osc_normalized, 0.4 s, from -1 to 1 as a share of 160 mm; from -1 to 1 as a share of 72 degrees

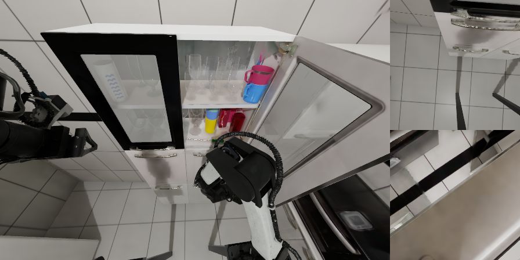R 218 -293 33, 18 -96 -22, 84 3 55, 0. L 276 282 311, 47 -1 -88, 1 -100 2, 94. Camera 54 -21 582, 69 -9 -72, -11 -99 2

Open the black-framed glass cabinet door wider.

[0.116, -0.245, 0.004, 0.048, 0.021, -0.092, 1.00, 0.000, 0.000, 0.000, 0.000, 0.000, 0.000, -1.00]
